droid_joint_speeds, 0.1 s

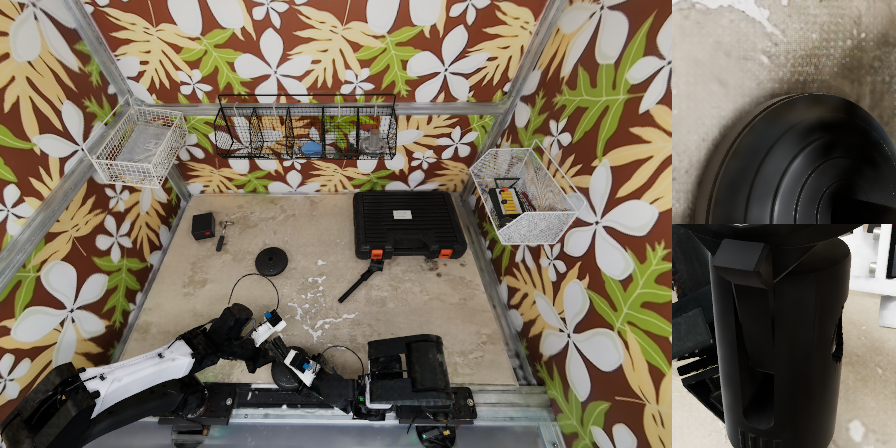R joints 89 108 17 78 28 6, 82 67 80, 48 85 -22, 87 -49 2, 16. L joints -39 59 11 -9 33 -5, 106 101 34, -1 -71 -70, -70 -50 51, 0. Camera -101 -70 889, 62 2 -79, 1 -100 -2

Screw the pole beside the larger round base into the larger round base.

[0.09, 0.01, 0.08, 0.10, 0.23, 0.03, 1.00, -0.01, 0.01, 0.00, 0.01, 0.00, -0.01, 1.00]
